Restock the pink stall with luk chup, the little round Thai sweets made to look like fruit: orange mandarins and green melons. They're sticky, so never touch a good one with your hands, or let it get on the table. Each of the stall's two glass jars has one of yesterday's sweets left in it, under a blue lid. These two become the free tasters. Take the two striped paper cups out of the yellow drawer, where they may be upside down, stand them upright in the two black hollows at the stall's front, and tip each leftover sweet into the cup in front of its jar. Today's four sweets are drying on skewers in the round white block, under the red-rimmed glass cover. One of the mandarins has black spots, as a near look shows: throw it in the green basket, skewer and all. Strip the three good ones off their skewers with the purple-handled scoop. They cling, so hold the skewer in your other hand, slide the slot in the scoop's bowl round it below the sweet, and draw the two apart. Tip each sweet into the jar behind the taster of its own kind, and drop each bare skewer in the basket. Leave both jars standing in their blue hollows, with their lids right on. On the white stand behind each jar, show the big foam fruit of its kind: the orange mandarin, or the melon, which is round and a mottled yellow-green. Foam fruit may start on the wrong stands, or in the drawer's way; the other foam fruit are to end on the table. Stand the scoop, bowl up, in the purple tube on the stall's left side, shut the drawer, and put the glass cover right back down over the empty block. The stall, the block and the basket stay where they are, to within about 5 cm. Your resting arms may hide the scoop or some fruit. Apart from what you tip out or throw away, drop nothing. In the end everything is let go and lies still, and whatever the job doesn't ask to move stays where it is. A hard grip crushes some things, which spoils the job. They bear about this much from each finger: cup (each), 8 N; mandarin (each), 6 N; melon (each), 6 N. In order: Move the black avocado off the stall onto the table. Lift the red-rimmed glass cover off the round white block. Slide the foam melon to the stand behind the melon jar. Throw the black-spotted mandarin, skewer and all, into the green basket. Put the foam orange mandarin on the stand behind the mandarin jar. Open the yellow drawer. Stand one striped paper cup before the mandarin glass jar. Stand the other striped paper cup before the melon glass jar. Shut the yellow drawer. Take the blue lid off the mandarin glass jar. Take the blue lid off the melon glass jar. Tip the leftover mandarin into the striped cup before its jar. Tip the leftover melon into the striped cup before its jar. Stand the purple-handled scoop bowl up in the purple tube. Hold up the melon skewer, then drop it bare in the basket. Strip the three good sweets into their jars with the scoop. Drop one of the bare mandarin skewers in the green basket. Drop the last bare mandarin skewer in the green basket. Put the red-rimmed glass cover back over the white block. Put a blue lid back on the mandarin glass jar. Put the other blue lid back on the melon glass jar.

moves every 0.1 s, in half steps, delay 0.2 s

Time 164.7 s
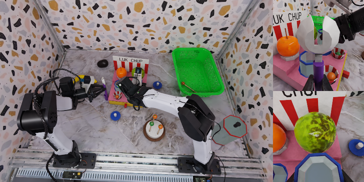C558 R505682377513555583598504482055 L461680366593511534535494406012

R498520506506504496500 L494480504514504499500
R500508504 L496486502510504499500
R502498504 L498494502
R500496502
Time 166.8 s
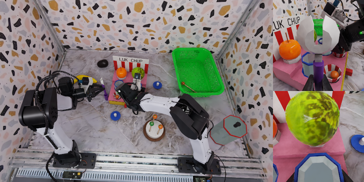C558 R505691376516551584598502480055 L460680367595507531531503405012

R500506500 L502526494488494501500
R500506500 L502526494486494501500
R500506500 L502526496486494501500
R500506500 L502524496486494501500
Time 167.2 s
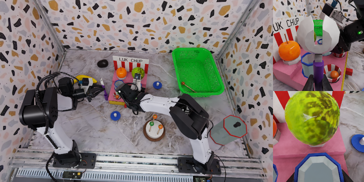C558 R505691376516551584598502480055 L460680366595506531531506405012

R500504500 L502524494484496499500
L502522496484496499500
L502522496484496499500
L502522498484496499500
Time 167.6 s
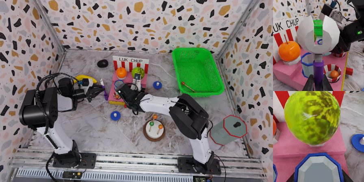C558 R505692376516551584598502480055 L460680366595506531531508405012

L502522498484496499500
L502522498482496499500
R500502498498500500518 L506514498482498499500
R500502500498500500518 L512506497482498499500
